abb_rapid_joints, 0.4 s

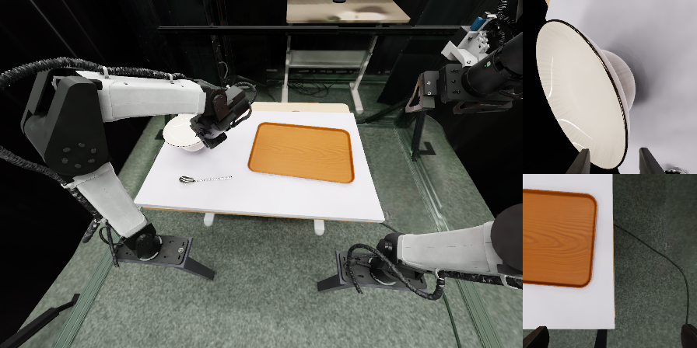R joints -13 78 97 -84 -6 -12, 277 -356 297, 44 1 -90, 1 -100 0, 94. L joints -33 103 74 -57 -44 6, 346 222 118, 43 55 -72, -43 -57 -70, 35. Camera -97 -29 559, 56 8 -82, 9 -100 -3
T_ROB_R: MoveAbsJ [-12.8,77.8,97.1,-83.5,-5.9,-11.6], vmax, fine, tool0;
T_ROB_R: g_MoveTo 94.0;
T_ROB_L: MoveAbsJ [-33.3,102.6,74.2,-57.1,-43.7,6.0], vmax, fine, tool0;
T_ROB_L: g_MoveTo 35.4;

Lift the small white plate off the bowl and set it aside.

T_ROB_L: MoveAbsJ [-32.7,103.1,73.2,-54.1,-43.5,7.3], vmax, fine, tool0;
T_ROB_L: g_MoveTo 35.0;
